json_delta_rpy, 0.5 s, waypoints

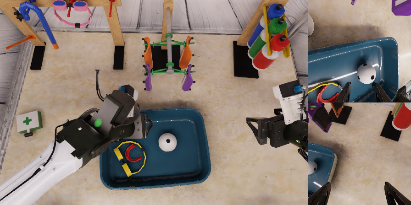R 311 -298 218, 57 28 -77, 31 -94 -11, 87. L 305 29 133, 29 -51 -81, -6 -85 52, 39. Camera 154 -4 754, 34 1 -94, 2 -100 0

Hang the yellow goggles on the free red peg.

{"right": {"position": {"x": -60.1, "y": -31.3, "z": 0.2}, "rotation": {"roll": -8.1, "pitch": 5.8, "yaw": -12.8}}, "left": {"position": {"x": -46.8, "y": 20.9, "z": -13.1}, "rotation": {"roll": 11.5, "pitch": 15.0, "yaw": 12.1}, "grip": 0.43}}
